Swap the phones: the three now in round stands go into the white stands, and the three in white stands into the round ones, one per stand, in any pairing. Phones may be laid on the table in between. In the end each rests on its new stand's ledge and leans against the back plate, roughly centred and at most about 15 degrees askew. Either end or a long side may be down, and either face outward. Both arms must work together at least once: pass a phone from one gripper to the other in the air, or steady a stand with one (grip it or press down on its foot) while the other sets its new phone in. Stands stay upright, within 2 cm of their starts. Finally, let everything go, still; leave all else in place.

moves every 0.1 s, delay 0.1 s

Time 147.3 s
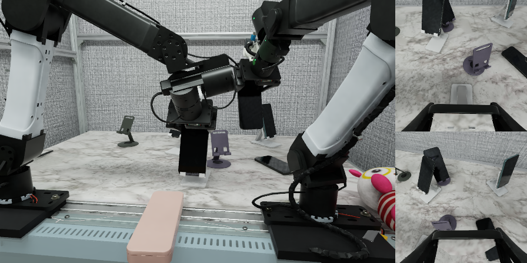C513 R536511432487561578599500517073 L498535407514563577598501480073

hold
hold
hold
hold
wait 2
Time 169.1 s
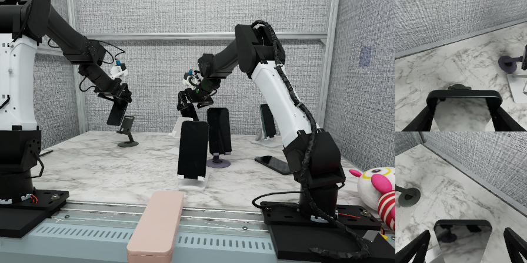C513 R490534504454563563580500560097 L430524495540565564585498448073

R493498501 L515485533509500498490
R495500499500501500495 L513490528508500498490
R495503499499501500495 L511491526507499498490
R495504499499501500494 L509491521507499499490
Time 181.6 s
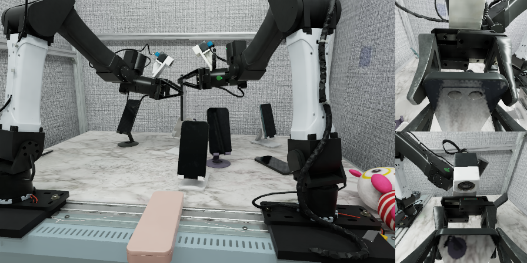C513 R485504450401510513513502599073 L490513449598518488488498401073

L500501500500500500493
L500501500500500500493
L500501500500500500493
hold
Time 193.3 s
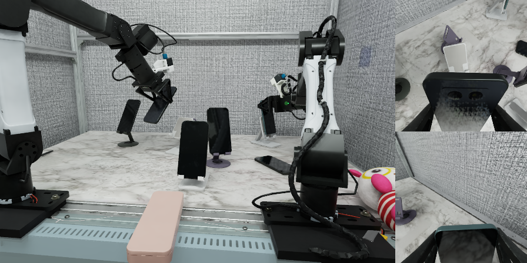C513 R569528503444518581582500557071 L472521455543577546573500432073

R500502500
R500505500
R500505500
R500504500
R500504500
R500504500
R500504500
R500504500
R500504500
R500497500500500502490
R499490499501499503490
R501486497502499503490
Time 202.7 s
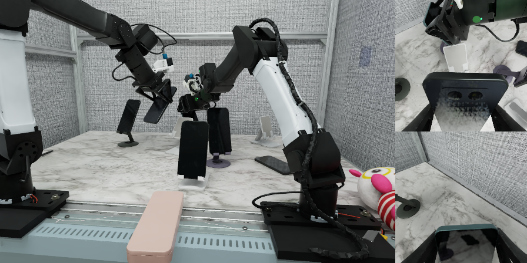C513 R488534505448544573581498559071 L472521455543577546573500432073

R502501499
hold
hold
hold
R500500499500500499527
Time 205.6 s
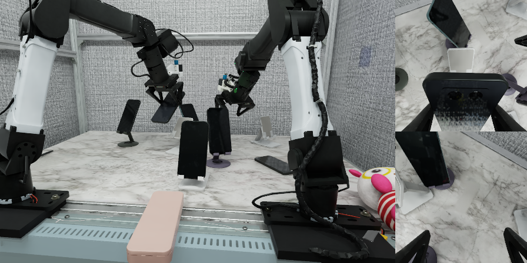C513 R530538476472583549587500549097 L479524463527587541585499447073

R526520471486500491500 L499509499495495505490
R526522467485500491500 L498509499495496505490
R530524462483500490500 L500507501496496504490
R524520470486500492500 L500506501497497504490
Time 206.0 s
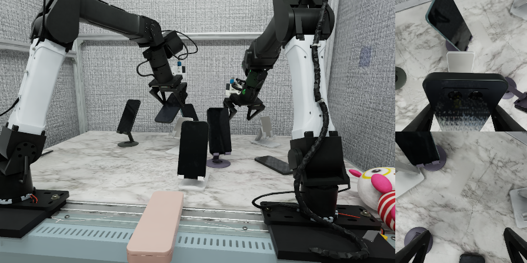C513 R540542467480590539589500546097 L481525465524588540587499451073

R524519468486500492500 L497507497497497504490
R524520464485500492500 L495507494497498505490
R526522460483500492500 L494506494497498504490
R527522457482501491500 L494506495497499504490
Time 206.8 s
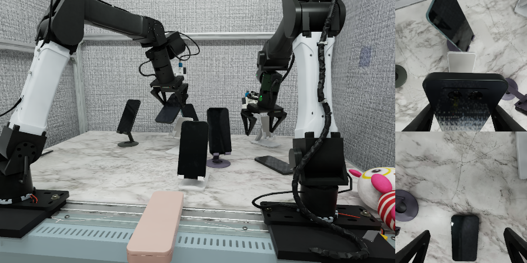C513 R554549450493598519591499541097 L480526464521590539588501452073

R512515468487499495500
R511515467486499495500
R510514470487499496500
R508513474488498497500
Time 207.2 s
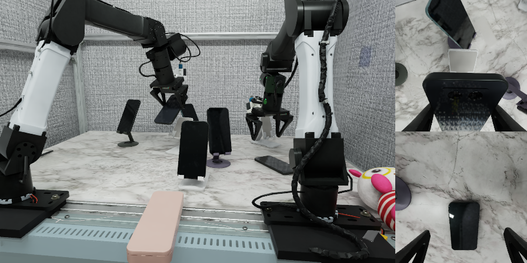C513 R557551443497599512592498539097 L480527464519590539588501452073

R507513475489498497500
R505511477490498497500
R505511479490498498500
R505510479490498498500
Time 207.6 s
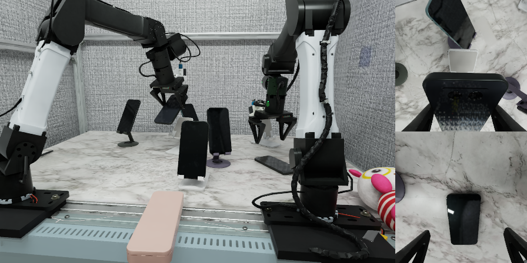C513 R558552440498600509592498539097 L480527464519590539588501452073

R505510479490498498500
R504511479490498498500
R502509482491498499500
R502508485491498499500
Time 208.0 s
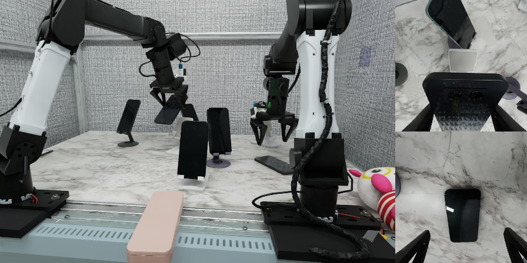C513 R560553439499600507593498538097 L480527464519590539588501452073

R501508486492498499500
R501508486492497499500
R500508487492497499500
R500507487492497499500
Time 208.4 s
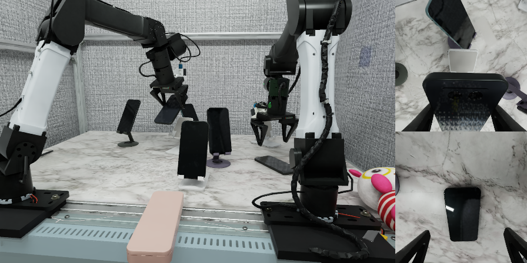C513 R560553438500600506592498538097 L480527464519590539588501452073

R500507488493498500500
R500507492494498500500
R500507495496499500500
R500506497
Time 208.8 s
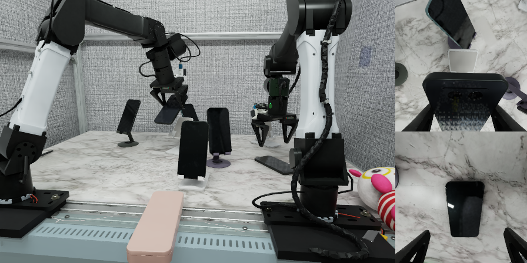C513 R560554435500600501592499540097 L480527464519590539588501452073

R500505499
R499503500
hold
hold
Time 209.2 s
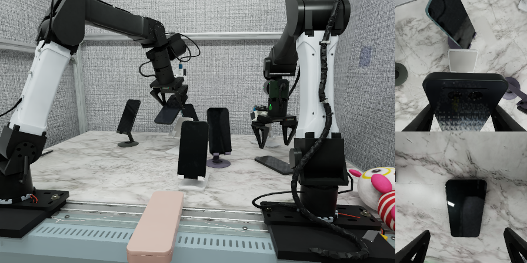C513 R560555435500600500592500540097 L480527464519590539588501452073

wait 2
R500506503502500500500 L505496509503500498490
R501511506503501500500 L510492518507500496490
R500516507503501500500 L516489529510500494490
R500516508503501500500 L521489537512500493490
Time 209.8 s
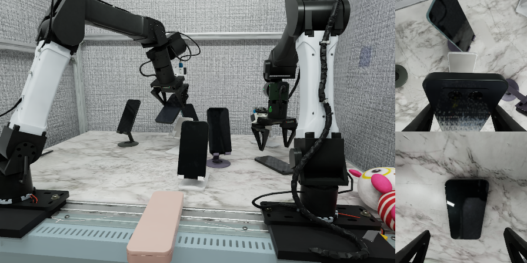C513 R560558435500600500592500540097 L482524467522588542588500453073

R500516508503501499500 L522493540512500494490
R500516507503501499500 L519497541512500495490
R500516507503501500500 L516501538510500496490
R501516506503501500500 L514502536509500497490
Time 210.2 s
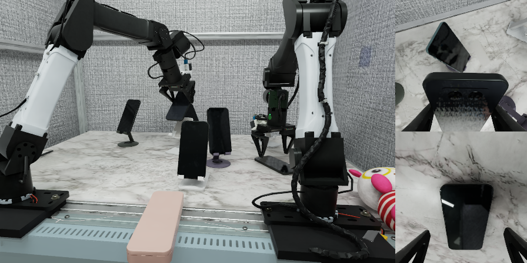C513 R560564435501600500592500540097 L488524476527582550588499453073

R500516505 L513505531507500498490
R500516504502501500500 L512509528505500498490
R499513504 L509512523504500499490
R500509504 L507513521504500499490
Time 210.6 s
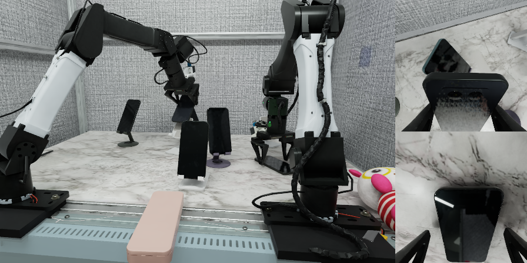C513 R560569434501600499592500540097 L492527483529580553588499453073

R500504505 L505513515503500499490
R500502505 L504512512503500499490
R500502503501501500495 L501514508
R499502503501501500495 L499519504501501501490
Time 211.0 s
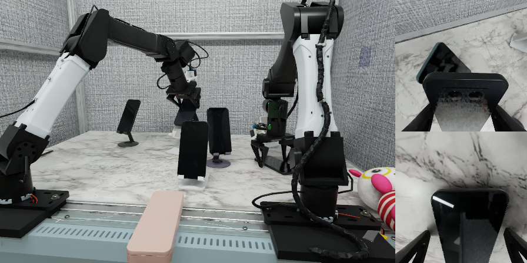C513 R560570434501600499592499540096 L494529486530579554588499453073

R499502503501501500494 L496523499
R499502503 L495518498
R499502502500501500495 L495513498501501501490
R500503502 L496505498
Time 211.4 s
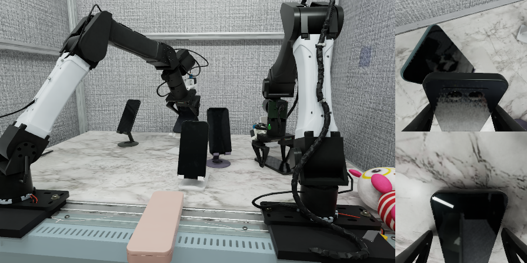C513 R560570434501600500592499540089 L492539483527582551588500453073

R500502502 L498495500503500499490
R500502501 L497495499503500499490
R500502501 L496497497
R500502501 L496498497
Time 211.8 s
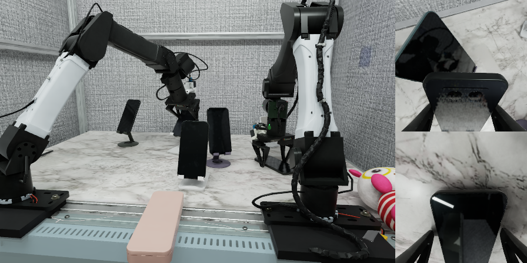C513 R560570434501600500592499540087 L492539483527581552588500453073

R500502501 L495499495
R500502501 L493501493
R500502501 L492502493500500501490
R500502501 L492502493
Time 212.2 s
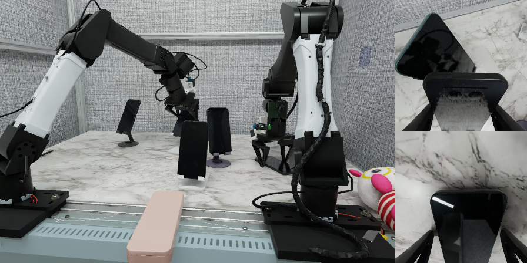C513 R560570434501600500592499540087 L491539483529579554588500453073

R500502501 L493503493
R500502501 L493503494
R500502501 L493503494498500502490
R500502501 L494503494498500502490
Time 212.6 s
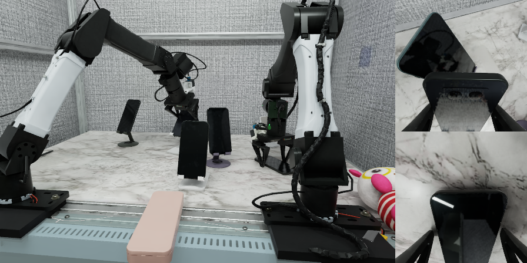C513 R560570434501600500592499540087 L491539483529579554588500453073

R500502501 L494503494498500502490
R500502501 L494503494498500502490
R500502501 L495503495498500502490
R500502501 L496502496
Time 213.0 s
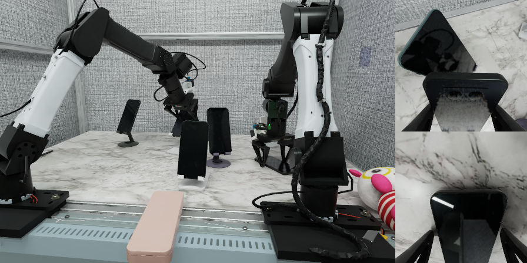C513 R560570434501600500592499540087 L490539482528580553588500453073

R500502501 L498502497
R500502501 L498502498
R500502501 L499501499
R500502501
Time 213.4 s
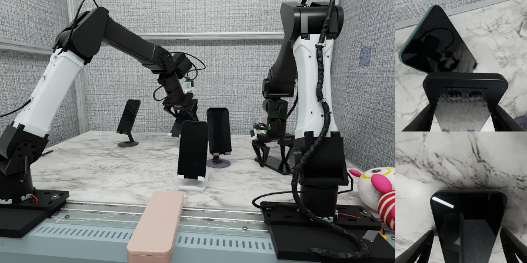C513 R560570434501600500592499540087 L490539481528580553588500453073

R500502501
R500502501500500500493
R500502501500500500493
R500502501500500500486
R500502501500500500486
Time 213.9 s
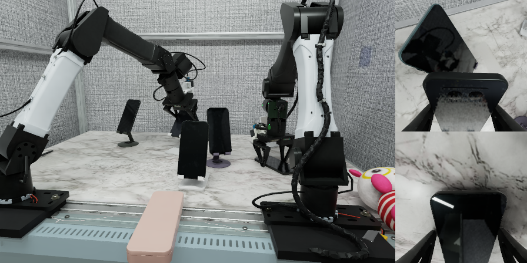C513 R560570435501600500592499539074 L490539481528580553588500453073

R500502500500500500486
R500502500500500500486
R500502500500500500493
R500502500500500500493
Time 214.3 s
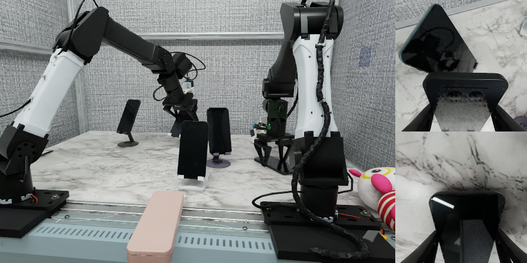C513 R560570435501600500592499539072 L490539481528580553588500453073

R500502500500500500493
R500502500
R500502500
R500502500
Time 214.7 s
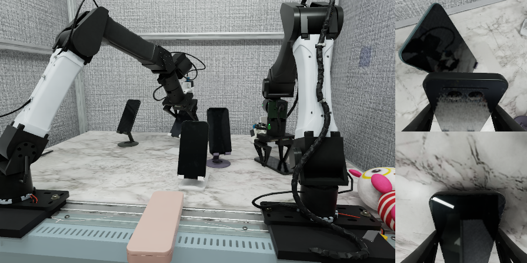C513 R560570435501600500592499539072 L490539481527581552588500453073

R500502500
R500502500
R500502500
R500502500
R500502500
R500502500
R500502500
R500502500
R500502500
R500497496498500500490 L500500501500500500527
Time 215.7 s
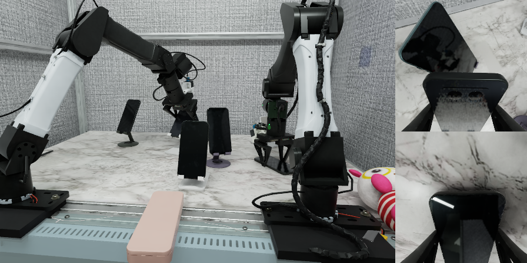C513 R560570435501600500592499539072 L489539481527581552588501453073

R499492493497500500490 L500500501500500500527
R499486494 L501499501500500500518
R499479496498499501490 L503497502
R498470501501498502490 L500495499
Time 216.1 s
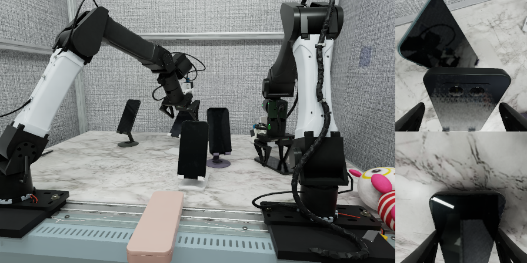C513 R560570434500600498592500539072 L489539481526582551588501453098

R497463509506497503490 L497495495
R499458518513496506490 L495488490
R500454523518495508490 L492480485
R506448530523495510490 L492472484
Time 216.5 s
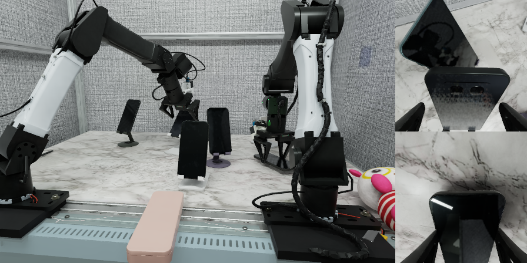C513 R560565435497600501592502540072 L488539480526582551588501453098

R511445537527495511490 L494469484
R513443542529495512490 L496478488
R514442545531494513490 L498489491
R507450537526494509490 L499494494
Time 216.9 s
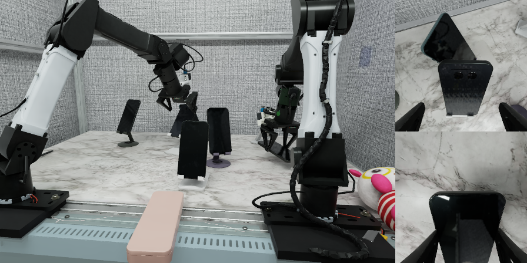C513 R565557443487598518592505540072 L487532477526582552588502453098

R507447537527494509490 L500493496
R507443538529494509490 L501492496
R505446534526494508490 L501492497
R512442537529495507490 L501492497
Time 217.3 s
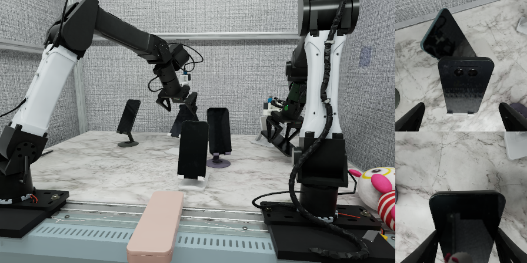C513 R569552449478592532591507541072 L486533476526582551588502453098

R513438539530495508490 L500493498
R509443533527495506490 L500495499
R511442535527496506490
R509446532526495505490 L500503499
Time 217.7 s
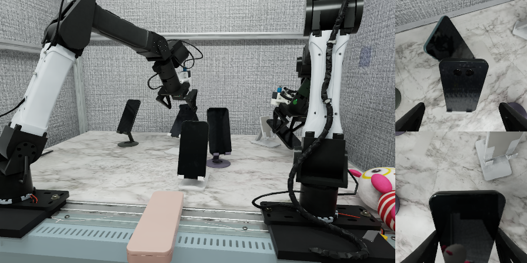C513 R573546456473585545591507541072 L487530476527581552588501453098

R510447531525495506490 L500504499
R511450530524495505490 L500504499
R509454527522495504490 L500504500
R505458524520495503490 L499504500
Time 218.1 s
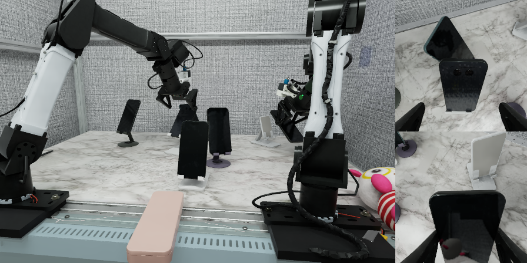C513 R577540461469577555591507542072 L487530476527581552588501453098

R504459521518495502490 L499504500
R504459520518495502490 L500503500
R505459520517496501490
R506460519517496501490
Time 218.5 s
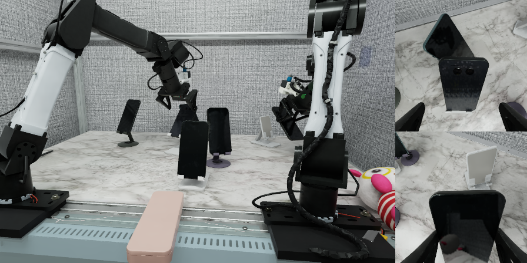C513 R578539464466573559590507543072 L487530476527581552588501453098

R506460518517497501490
R506461517516497501490
R504462515515497500490
R503464513513496499490
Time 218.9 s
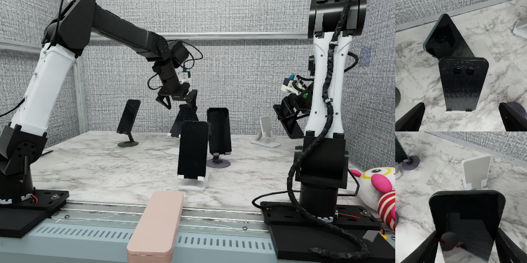C513 R579537466465571562590507543072 L487530476527581552588501453098

R501464512513496499490
R501465512513497499490
R501466510512497500490
R501466510512497499490
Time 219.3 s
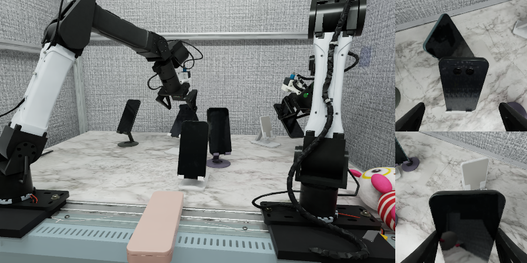C513 R579537466465570562590507543072 L487530476527581552588501453098

R501468509511497499490
R500474507509498499490
R499481503506498499490
R499487500504499499490
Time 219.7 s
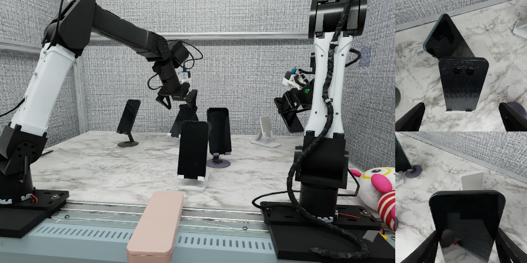C513 R580531469463565567589504545072 L487530476527581552588501453098

R500491500503499498490
R501495500
hold
R501502500
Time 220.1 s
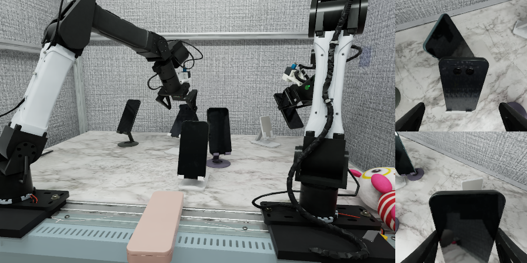C513 R580528469463563568588501547072 L487530476527581552588501453098

R501502500
R501502500
R501502500
R501502500 L500502500
R501502500 L500502500
R501502500 L500502500
R500502500 L499502500
R500502500
R500502500
R501502500
R499496508504499502490
R498490516510498504490
